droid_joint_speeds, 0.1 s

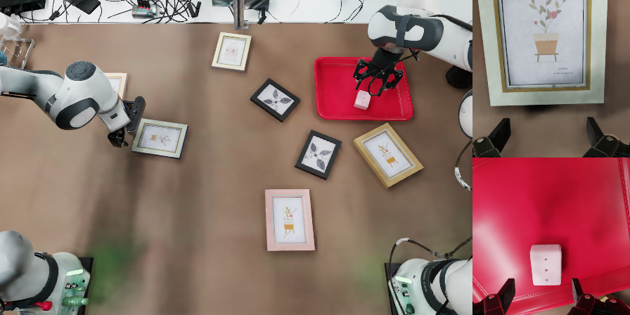R joints 12 40 -8 -91 13 115 18, 620 -445 67, -27 9 -96, -34 -94 0, 71. L joints 24 26 -36 -136 36 153 57, 473 392 18, -1 0 -100, -99 15 1, 89. Camera 10 -22 973, 36 3 -93, 2 -100 -3

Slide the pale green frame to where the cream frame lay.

[0.00, 0.00, 0.00, 0.00, 0.00, 0.00, 0.00, 0.19, -0.14, 0.06, 0.05, 0.04, 0.06, 0.00, -0.14, 0.00]
